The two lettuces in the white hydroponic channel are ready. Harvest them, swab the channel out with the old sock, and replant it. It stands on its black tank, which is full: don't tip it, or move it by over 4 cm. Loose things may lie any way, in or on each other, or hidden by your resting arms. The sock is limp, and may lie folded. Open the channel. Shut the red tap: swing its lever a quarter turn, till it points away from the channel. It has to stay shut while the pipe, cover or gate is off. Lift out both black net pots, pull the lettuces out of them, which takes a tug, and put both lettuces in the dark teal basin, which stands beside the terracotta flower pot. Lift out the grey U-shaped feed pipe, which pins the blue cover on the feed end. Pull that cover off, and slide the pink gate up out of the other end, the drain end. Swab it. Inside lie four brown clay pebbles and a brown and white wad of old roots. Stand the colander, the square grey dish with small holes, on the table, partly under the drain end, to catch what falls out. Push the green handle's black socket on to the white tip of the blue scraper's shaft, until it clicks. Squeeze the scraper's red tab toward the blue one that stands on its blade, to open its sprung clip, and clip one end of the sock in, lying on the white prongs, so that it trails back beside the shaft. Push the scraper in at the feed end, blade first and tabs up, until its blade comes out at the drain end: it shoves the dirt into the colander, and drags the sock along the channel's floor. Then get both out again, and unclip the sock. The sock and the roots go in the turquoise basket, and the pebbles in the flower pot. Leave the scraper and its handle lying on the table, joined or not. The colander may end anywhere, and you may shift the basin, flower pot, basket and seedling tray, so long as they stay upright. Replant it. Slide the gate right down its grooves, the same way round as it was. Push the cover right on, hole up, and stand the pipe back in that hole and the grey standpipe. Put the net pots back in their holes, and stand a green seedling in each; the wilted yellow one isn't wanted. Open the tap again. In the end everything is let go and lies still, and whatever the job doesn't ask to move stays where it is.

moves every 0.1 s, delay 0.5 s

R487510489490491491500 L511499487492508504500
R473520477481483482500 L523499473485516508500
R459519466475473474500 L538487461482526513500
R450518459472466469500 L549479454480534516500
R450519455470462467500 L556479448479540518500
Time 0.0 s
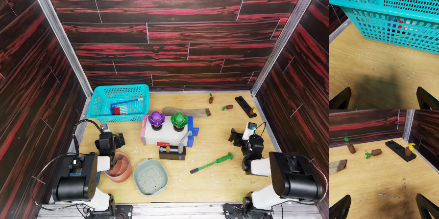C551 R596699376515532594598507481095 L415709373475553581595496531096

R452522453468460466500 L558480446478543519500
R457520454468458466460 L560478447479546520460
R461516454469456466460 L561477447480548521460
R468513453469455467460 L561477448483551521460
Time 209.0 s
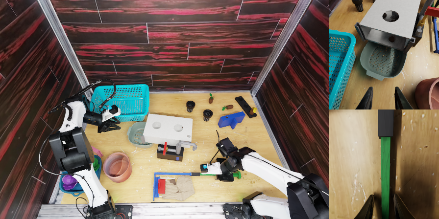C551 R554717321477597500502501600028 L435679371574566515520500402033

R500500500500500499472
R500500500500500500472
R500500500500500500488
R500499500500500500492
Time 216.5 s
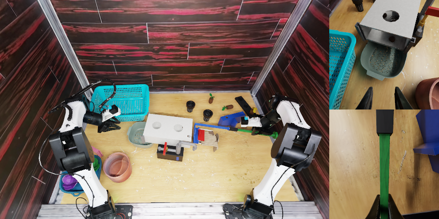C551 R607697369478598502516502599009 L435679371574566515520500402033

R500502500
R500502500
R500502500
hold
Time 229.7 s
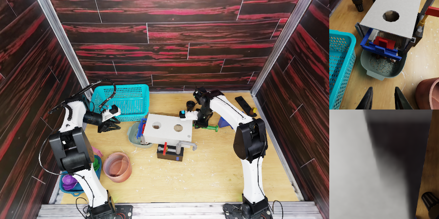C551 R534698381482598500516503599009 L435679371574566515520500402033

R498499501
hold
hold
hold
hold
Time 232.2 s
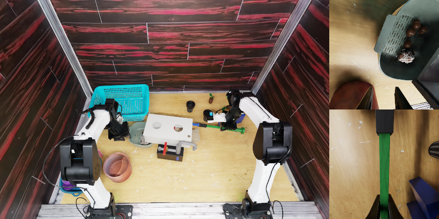C551 R571699377481598499515504599009 L442696361526596505592474530033

R552489479 L493497503504496505500
R549488480499498498492 L493497503504497504500
R541488484499499498492 L495497502503498504500
R535491486498501499492 L497498502502499502500
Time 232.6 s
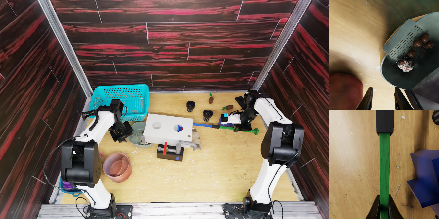C551 R590699375481598500514503599009 L444697361520598507581480555033

R520497486496499500492 L498500501
R509501485494498501492
R501503485494498501492
R499502485494498501492
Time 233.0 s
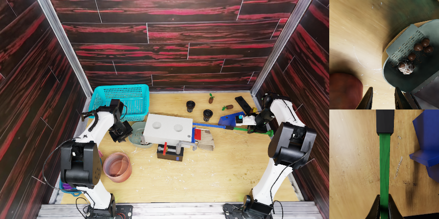C551 R605697372482598503516500599009 L443697361517598509580481557033

R499501486495499501492
R499501486495499501492
R499501487495499501492
R499501490496499501492
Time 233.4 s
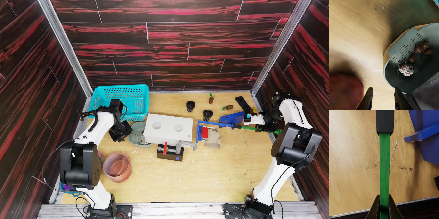C551 R612695372484599505517498598009 L442696362515598511580481557033

R499501493
R500501496
R500501498
R501501499
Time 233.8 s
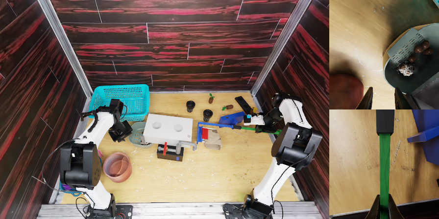C551 R612695371483599503516500599009 L442696362515598511580481557033

hold
hold
hold
hold
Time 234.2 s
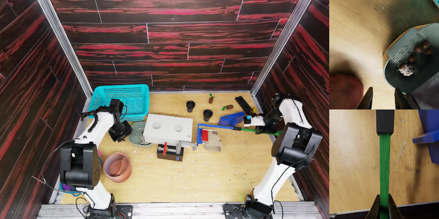C551 R612695369483599500515502599009 L442696362515598511580481557033

R501501492501501500492 L502511505502503500500
R503502485501502500492 L503521510504505500500
R506501474502504500492 L503529509503505500500
R508493471505505499492 L504532509502504500500
R509489468507505498492 L504529506500503501500
R508490467507505499492 L504525503498502501500
R505494466506504499492 L503515503
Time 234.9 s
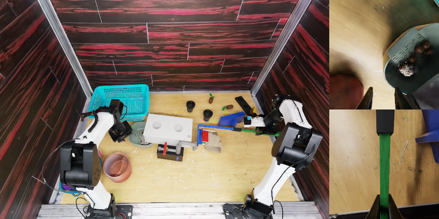C551 R612698366481598496517507598009 L442698362515598511580481556033

R502496466505503499492 L502510503
R496496465505502499492 L501508501
R492494464505501499492 L501507500
R489494462505501499492 L501507500
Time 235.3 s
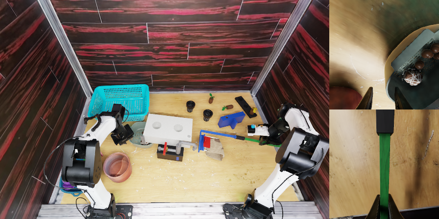C551 R614699354480598496523508597009 L443706362515598511582481554033

R487495461505501498492 L501507500
R483497465504500498492 L501506500499501500467
R480499470504498498492 L501504500499501500467
R474502481503494499492 L500501500500500500487
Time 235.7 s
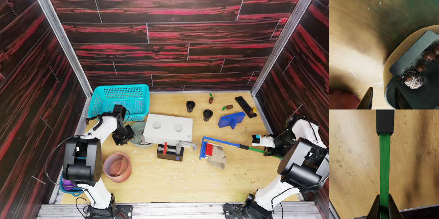C551 R614699339479598497528509596009 L443707363516598512582481554033

R469505488502492499492 L499502499
R464507496502491499492 L499502498
R461509502503490499492 L499502498
R461511509504494498492 L499502498
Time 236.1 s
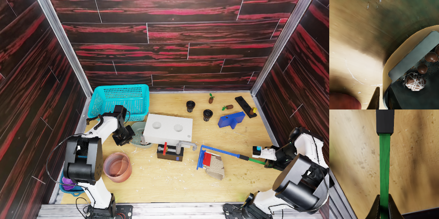C551 R608699324479598500530507595009 L444708363516598511582480553005

R461513515505497499492 L499502498
R459515519506499499492 L491502497499502501496
R458517522506501500492 L484502496499503501496
R458517523507501501492 L474501495499503501496
